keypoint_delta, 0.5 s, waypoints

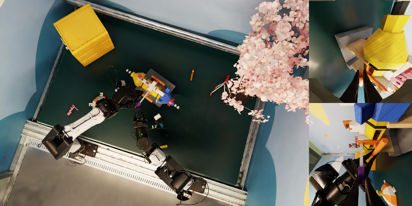R -79 1246 135, -15 -2 99, 0 100 2, 14. L -70 1285 219, 62 68 39, 42 -71 57, 11. Camera 1404, 0 99 13, 100 0 0

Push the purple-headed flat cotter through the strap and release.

R501500504503514500503487500 L500500500495508494505492507
